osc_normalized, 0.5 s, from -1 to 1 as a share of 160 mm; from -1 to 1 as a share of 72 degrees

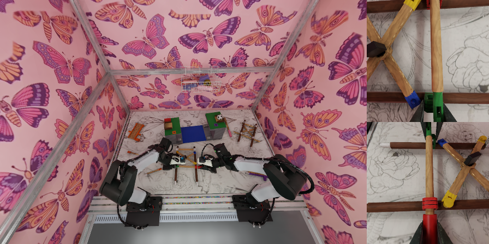R 193 -37 45, 4 77 -64, 100 -3 2, 16. L 203 131 45, -2 -47 -88, -100 7 -1, 19. Camera -121 73 886, 64 0 -77, -2 -100 -1

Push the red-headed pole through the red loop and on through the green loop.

[-0.006, -0.016, -0.016, -0.010, 0.005, 0.000, 1.00, -0.002, 0.020, -0.009, 0.009, 0.007, 0.003, 0.68]
